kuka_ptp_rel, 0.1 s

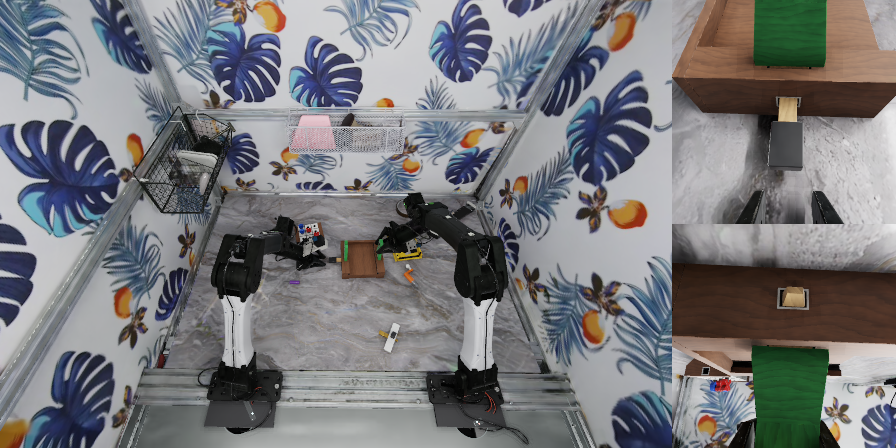R joints 13 124 100 -55 -43 102, 418 -94 99, -3 70 -71, -100 -6 -3, 35. L joints -8 124 76 -23 52 68, 405 110 25, 6 -81 -58, -100 -8 0, 28. Camera -137 54 907, 63 0 -78, 1 -100 0

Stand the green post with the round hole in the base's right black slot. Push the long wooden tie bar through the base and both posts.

R: GRIP(33.9)
L: GRIP(25.5)
